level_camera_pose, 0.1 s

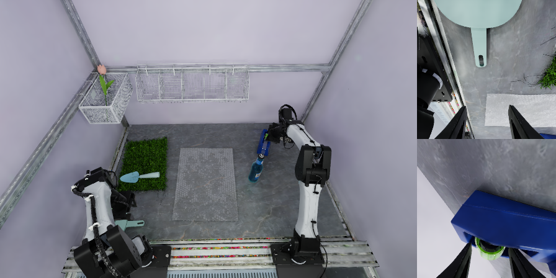R 344 819 704, -19 85 50, -31 43 -85, 48. L -306 765 253, 22 98 -1, -3 1 100, 49. Camera 894, 0 77 64, 100 0 0
R586705426481585550469543415048 L423691313522598499497501600049

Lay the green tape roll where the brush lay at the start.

R586707427482585550469543415047 L424691313522598499497501600049
